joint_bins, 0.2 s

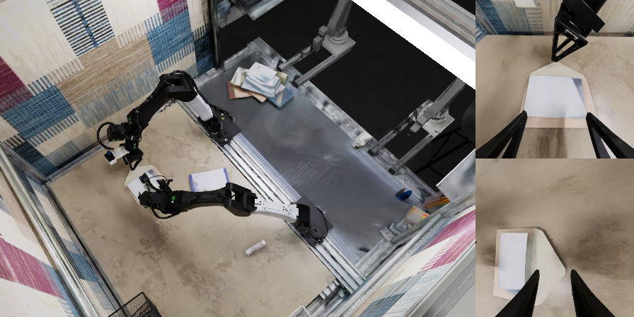R joints -18 107 67 -25 -21 -11, 420 -373 47, 48 22 -85, 4 -97 -24, 46. L joints -42 152 131 -21 36 29, 414 -217 59, 2 -84 -55, -100 -3 1, 85. Camera 485 467 1491, -28 -35 -89, -77 63 0

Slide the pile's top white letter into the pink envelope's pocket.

129 128 128 129 129 129 124 129 128 129 127 128 129 234
